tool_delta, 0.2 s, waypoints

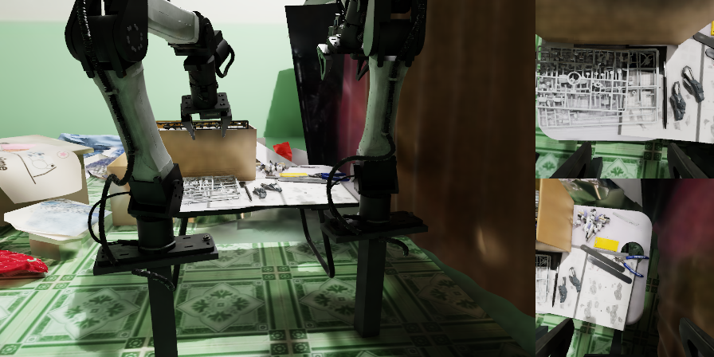R 191 13 1072, -14 87 46, 96 1 27, 94. L -142 142 945, -2 88 48, 99 -6 16, 66. Camera 315, 0 26 97, 100 1 0

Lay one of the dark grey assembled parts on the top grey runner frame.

L502522519500506494494
